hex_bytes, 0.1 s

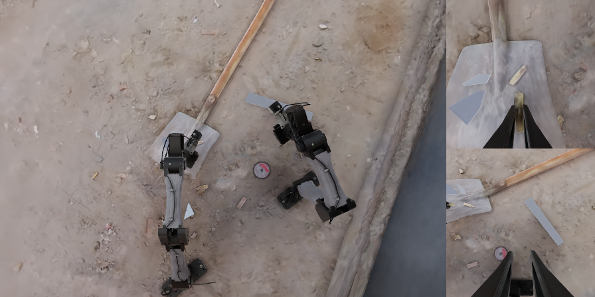R 207 1212 246, -30 87 39, 80 1 60, 30. L -136 1374 163, 21 93 31, 84 -2 -53, 14. Camera 1484, 0 99 13, 100 0 0

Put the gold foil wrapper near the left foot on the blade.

800800800800800800ABA80280480D800800800FFF
